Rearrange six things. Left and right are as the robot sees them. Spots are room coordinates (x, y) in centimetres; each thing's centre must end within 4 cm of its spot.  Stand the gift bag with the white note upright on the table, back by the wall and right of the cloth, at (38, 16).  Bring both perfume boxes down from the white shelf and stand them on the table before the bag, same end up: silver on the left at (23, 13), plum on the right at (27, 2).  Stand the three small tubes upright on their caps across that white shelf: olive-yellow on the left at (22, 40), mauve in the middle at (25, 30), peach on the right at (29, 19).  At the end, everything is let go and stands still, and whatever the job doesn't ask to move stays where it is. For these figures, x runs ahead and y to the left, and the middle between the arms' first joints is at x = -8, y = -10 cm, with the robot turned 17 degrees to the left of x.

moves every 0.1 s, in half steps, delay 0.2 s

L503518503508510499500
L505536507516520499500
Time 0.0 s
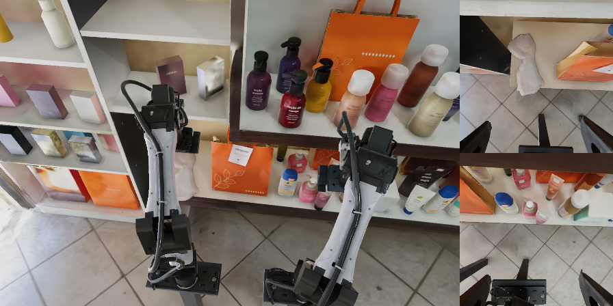C550 R572662361507587548600496492092 L461666395507588548600498490092

L514564510532540493500
L520576508543556489500
L531592510547572484500
L542596517548582479500
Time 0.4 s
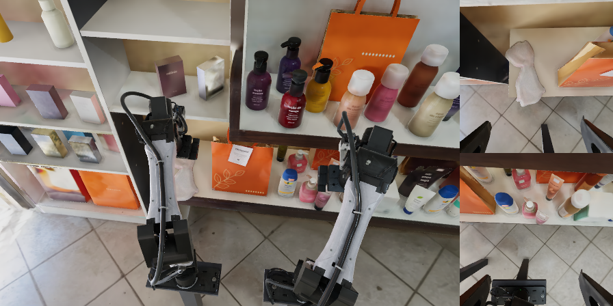C550 R572662361507587548600496492092 L460675398512582557598498482092

L552598526544588474500
L559594535544590470500
L560592545543590466500
L558590545542590462500
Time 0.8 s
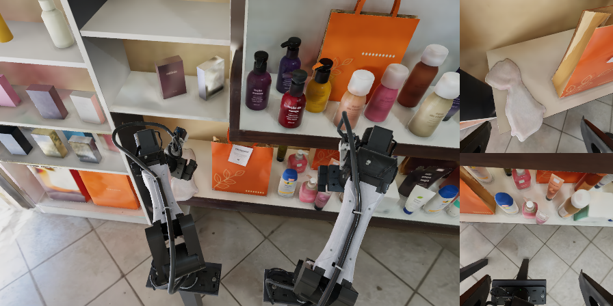C550 R572662361507587548600496492092 L461695404539566564587497451092

L554576545542582462500
L544560548544574463500
L529520553549556470500
L522498552550544478500
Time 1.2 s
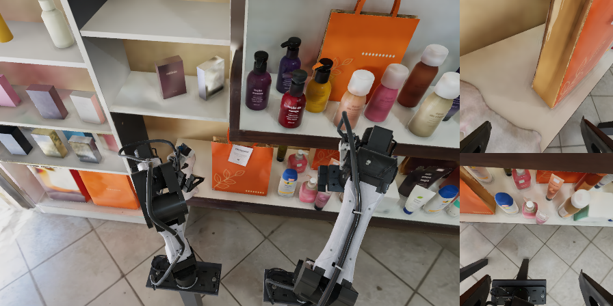C550 R572662361507587548600496492092 L469719411575550544558484420092

L515478537544526487500
L510472528538516493500
L507470519526508495500
L504474518517504494500
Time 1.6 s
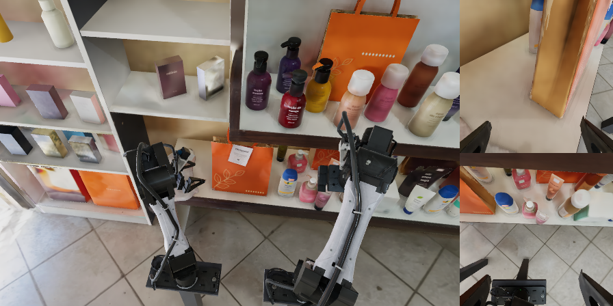C550 R572662361507587548600496492092 L471725416587537534541488410092

L503478516513504493500
L503480514511504494500
L502484512509502495500
L502492506506500498500
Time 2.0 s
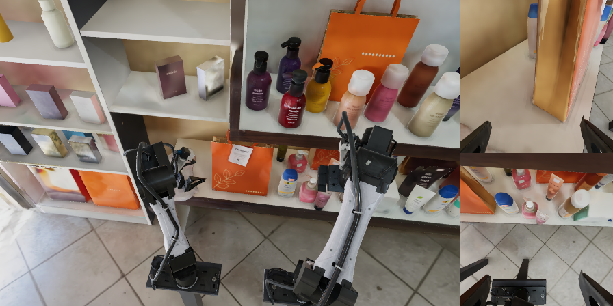C550 R572662361507587548600496492092 L472722418588533535538495408092

L501496502
hold
hold
hold
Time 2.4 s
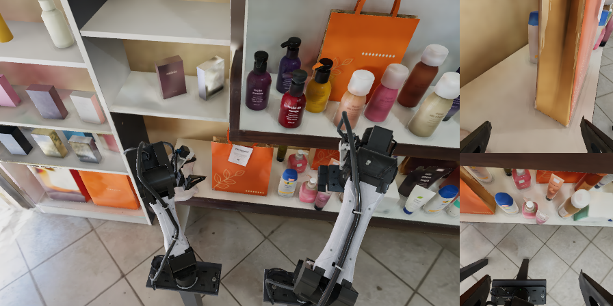C550 R572662361507587548600496492092 L472721419589531535537497407092

L513510500501508497500
L525520500500514494500
L544524499502518495500
L556518497508518497500
L557506493506514498500
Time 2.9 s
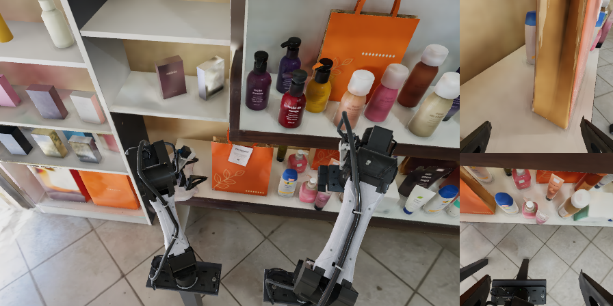C550 R572662361507587548600496492092 L475723419591529531533495406092

L553506488499508498500
L547506482492504496500
L544498480489504498500
L529490486490502497495
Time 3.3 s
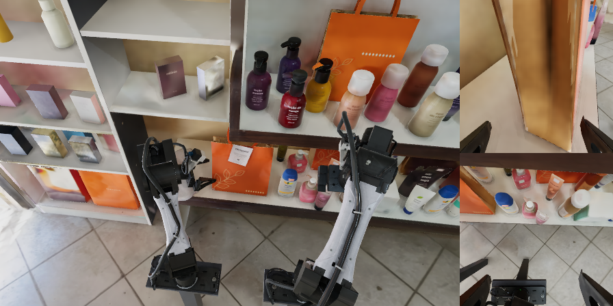C550 R572662361507587548600496492092 L484725419593528524525501403092

L513488489493498498495
L503490490496498499494
L501490491497498499494
L502490493500498500494
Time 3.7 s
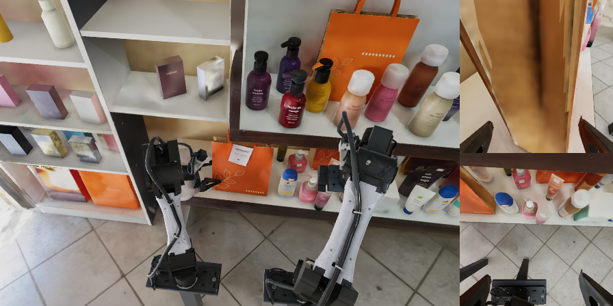C550 R572662361507587548600496492092 L489726418594527522523498403088

L502490493500498500494
L502490493500500500494
L501496496500500500494
L501500497500500500494
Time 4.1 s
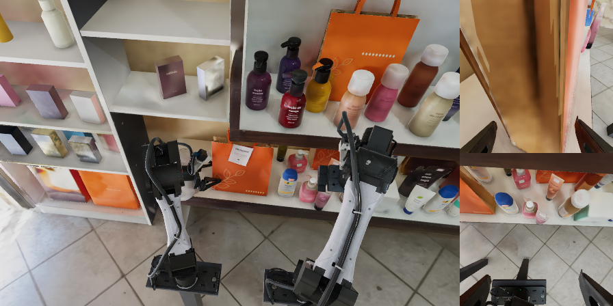C550 R572662361507587548600496492092 L489725418594527522524497403080

L501500497500500500494
L499500498498500501494
L500500500500500500494
L501500502501500502494
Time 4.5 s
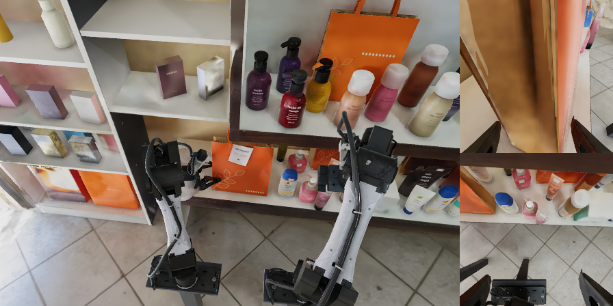C550 R572662361507587548600496492092 L489725417594527523524497403071

L500500500501500502494
L500500500500500500495
L482500510500500500495
L463500521500500500507
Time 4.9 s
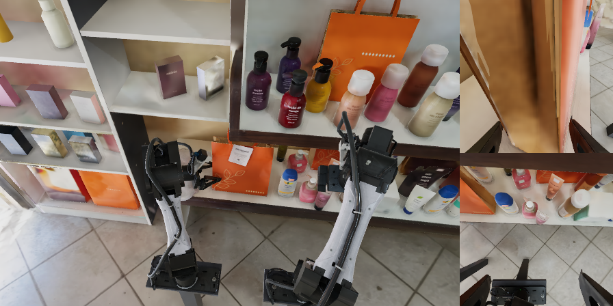C550 R572662361507587548600496492092 L489725417594527523524497403068

L447500542507500502500
L432508555516500503500
L432512555517502505500
L435514557518502504500
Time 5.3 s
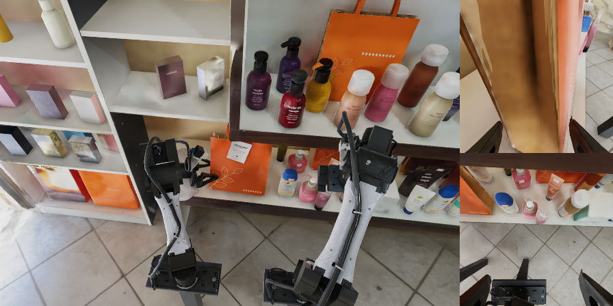C550 R572662361507587548600496492092 L485723419594527520524490403068

L439516557521502505500
L441518556518502504500
L449518560514502504500
L454520563514500504500
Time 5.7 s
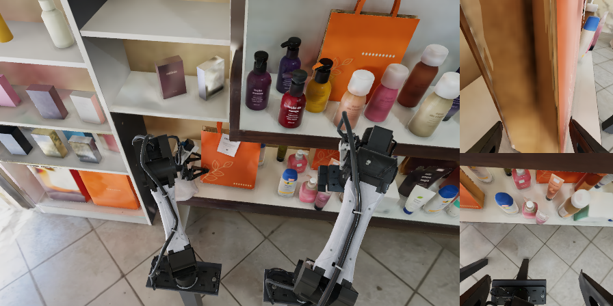C550 R572662361507587548600496492092 L477722426594527520523491403068

L465520565512500504500
L474520564505500502500
L484520563
L492522562
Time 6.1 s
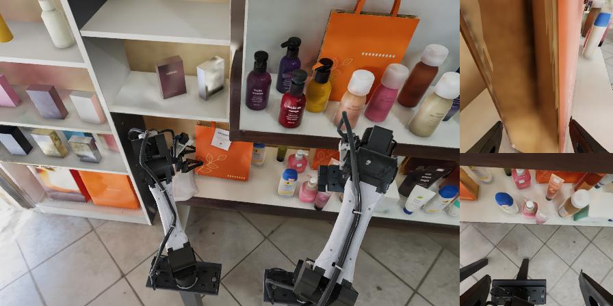C550 R572662361507587548600496492092 L472722436594527521522497403067

L498522560
L504522560
L506522555495498498500
L504522549495498498500
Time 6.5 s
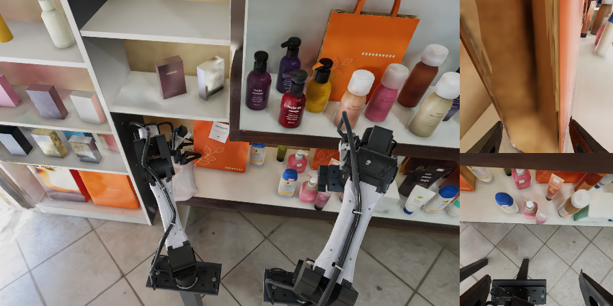C550 R572662361507587548600496492092 L470722445593528522523500403067

L501522534494498496500
L499522522496498495500
L498524511
L497522510
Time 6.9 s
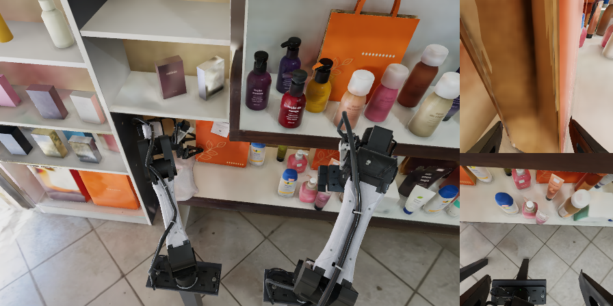C550 R572662361507587548600496492092 L471722451593528522523499403067

L499522509
L497522510
L498518507
L498512505
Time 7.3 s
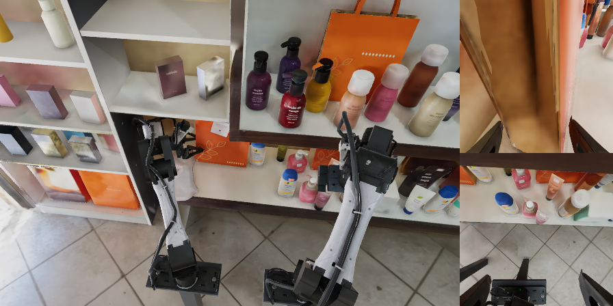C550 R572662361507587548600496492092 L471723452594528522523497403067

L499504503
L498504501
L498504501
L498504501
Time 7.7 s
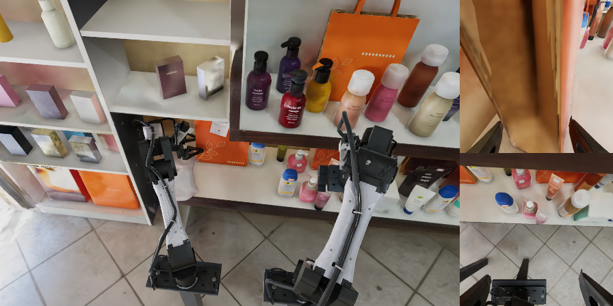C550 R572662361507587548600496492092 L471724452594526522524497403067

L500504500
L499504498
L499504498
L499504498
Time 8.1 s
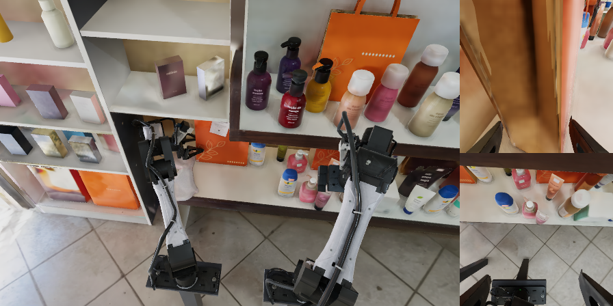C550 R572662361507587548600496492092 L471724453594526522524497403067

L499504498
L499504498
L499504498499500503525
L499504498499500503525
L499502496498500501514
hold
L487498494498496501500
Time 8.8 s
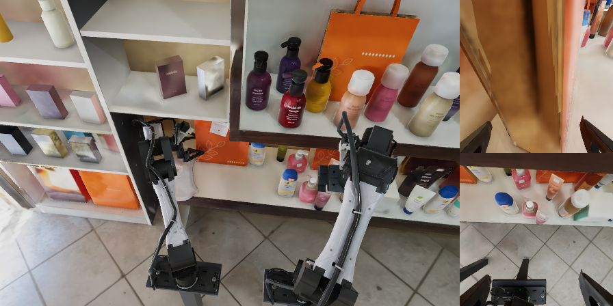C550 R572662361507587548600496492092 L471725453594527522524498403091

L475498494500492500500
L476494487497488499500
L475478483500484500500
L485454486500480500500
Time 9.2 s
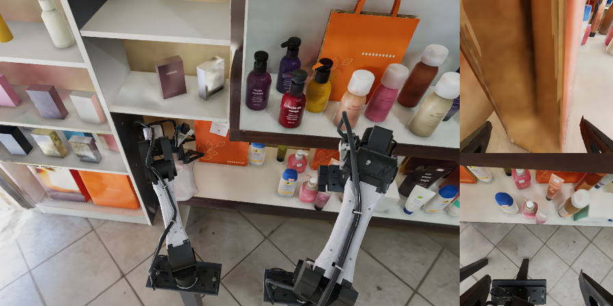C550 R572662361507587548600496492092 L470728452593527523525497403091

L495434493499478498500
L502432495492474496500
L506440494485472493500
L496448476481470488500
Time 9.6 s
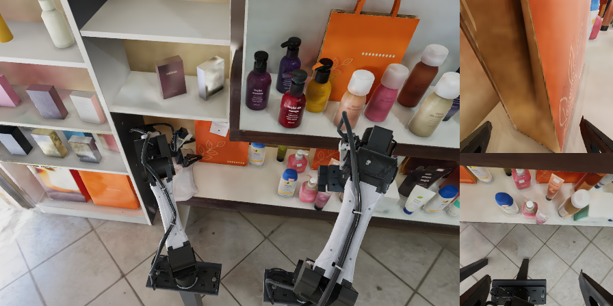C550 R572662361507587548600496492092 L468728452590528533533505406091

L480452462480468484500
L475438441485464480500
L467422429491460480500
L456398403491458475500
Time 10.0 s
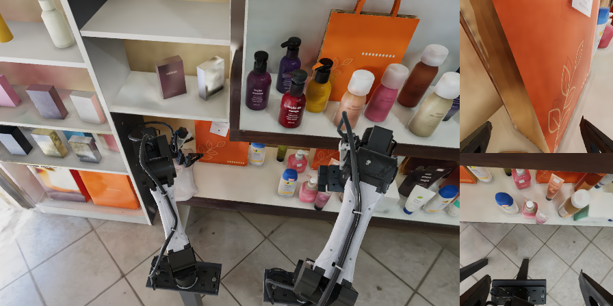C550 R572662361507587548600496492092 L468724449586526544545505411091

L448384389493458473500
L441374385496460476495
L441368387499464479495
L449354401502470487494
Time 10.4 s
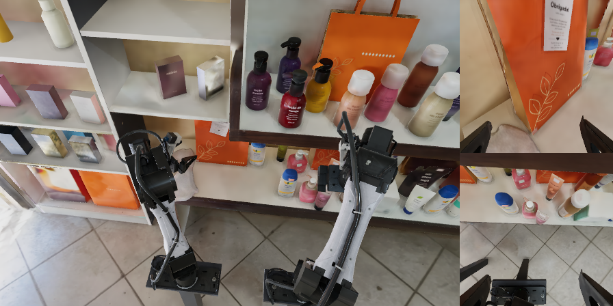C550 R572662361507587548600496492092 L459709432574517565565502424090

L458344411501474491500
L463336424503478497495
L462322435506478506500
L464312464511482513500
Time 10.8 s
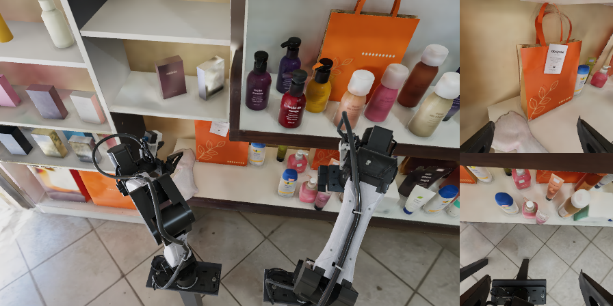C550 R572662361507587548600496492092 L450688416562514577579492439084

L469310485515486518500
L479338524514494516500
L485368554509498514500
L486410600502502506500
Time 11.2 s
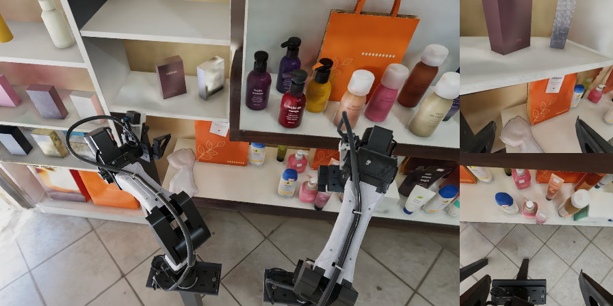C550 R572662361507587548600496492092 L444664410555514582584490446082

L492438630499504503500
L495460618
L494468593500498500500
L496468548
